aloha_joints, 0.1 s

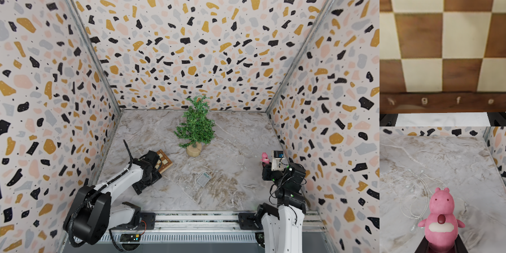R joints -25 27 25 -33 -20 -14, 225 -345 159, 85 -2 -53, -2 -100 2, 27. L joints -20 71 34 -50 -6 -60, 170 258 23, 8 7 -99, 65 -76 0, 92. Camera -130 67 873, 64 -3 -77, 0 -100 4
[-0.354, 1.245, 0.590, -0.881, -0.105, -1.055, 1.00, -0.436, 0.477, 0.442, -0.567, -0.352, -0.239, 0.29]

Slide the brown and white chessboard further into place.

[-0.193, 1.283, 0.614, -0.814, -0.096, -0.635, 1.00, -0.387, 0.455, 0.431, -0.637, -0.492, -0.333, 0.23]
